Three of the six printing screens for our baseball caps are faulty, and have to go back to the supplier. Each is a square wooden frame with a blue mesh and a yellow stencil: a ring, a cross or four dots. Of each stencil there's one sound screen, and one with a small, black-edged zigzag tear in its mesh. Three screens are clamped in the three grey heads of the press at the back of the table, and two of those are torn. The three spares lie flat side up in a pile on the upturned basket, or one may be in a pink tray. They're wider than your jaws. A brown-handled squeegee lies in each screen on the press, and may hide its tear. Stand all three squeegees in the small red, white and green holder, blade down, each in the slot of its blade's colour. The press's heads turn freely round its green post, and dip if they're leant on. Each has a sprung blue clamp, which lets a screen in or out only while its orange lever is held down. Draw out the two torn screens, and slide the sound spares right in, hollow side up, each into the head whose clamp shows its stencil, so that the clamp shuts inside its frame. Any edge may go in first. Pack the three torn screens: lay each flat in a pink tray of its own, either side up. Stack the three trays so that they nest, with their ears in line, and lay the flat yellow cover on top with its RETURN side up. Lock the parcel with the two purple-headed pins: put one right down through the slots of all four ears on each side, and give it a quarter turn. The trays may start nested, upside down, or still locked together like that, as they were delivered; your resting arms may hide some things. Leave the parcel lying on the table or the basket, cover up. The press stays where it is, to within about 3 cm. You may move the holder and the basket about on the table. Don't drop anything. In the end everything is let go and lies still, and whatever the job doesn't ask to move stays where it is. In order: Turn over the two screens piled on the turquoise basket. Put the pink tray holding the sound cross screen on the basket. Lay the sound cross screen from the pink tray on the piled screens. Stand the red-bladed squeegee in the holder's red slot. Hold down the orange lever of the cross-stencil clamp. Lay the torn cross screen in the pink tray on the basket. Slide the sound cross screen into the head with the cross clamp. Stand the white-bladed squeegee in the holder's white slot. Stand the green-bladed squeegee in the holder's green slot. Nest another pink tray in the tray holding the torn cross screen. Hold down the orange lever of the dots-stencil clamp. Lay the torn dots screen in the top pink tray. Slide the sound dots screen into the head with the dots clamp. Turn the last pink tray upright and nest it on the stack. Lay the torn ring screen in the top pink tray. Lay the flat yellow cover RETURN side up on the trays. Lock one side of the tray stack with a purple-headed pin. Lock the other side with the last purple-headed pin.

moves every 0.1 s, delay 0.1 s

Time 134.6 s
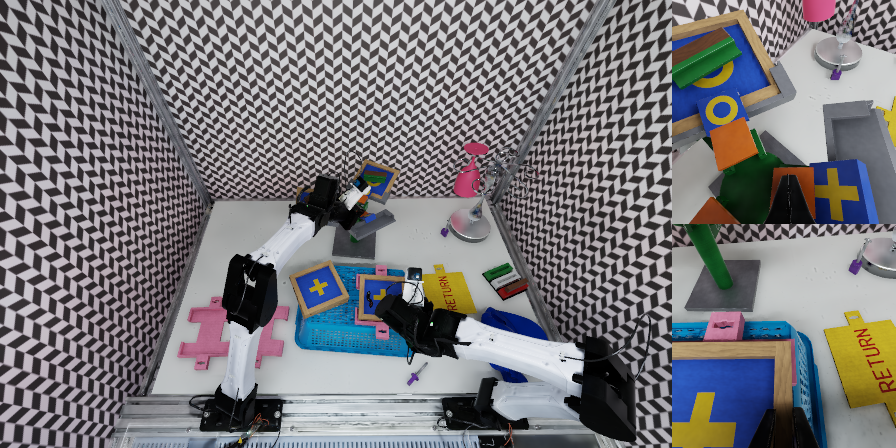C551 R545691343506562578600500491013 L519679409569555548556502417000

L501509497497500501500
L501509497497500501500
R500498501 L501509497497500501500
R500497501 L501509497497500501500
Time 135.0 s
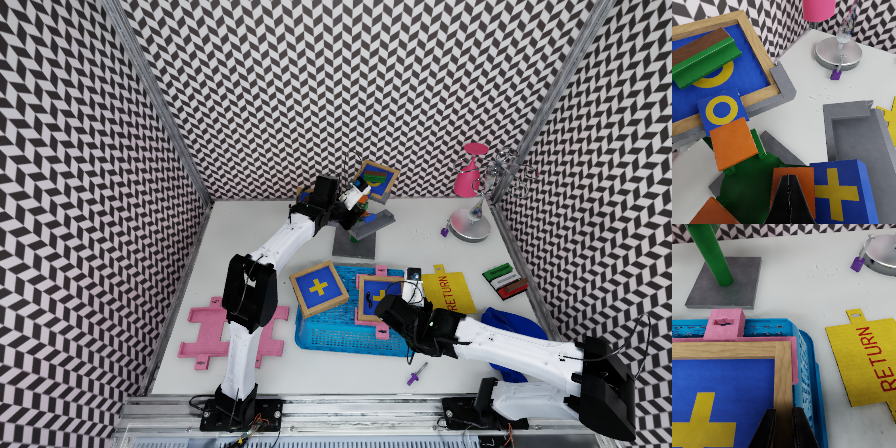C551 R545692343506563578600500492013 L519679409569555548556502417000

R499497501 L501509497497500501500
R499498500 L501509497497500501500
L501509497497500501500
L501509497497500501500
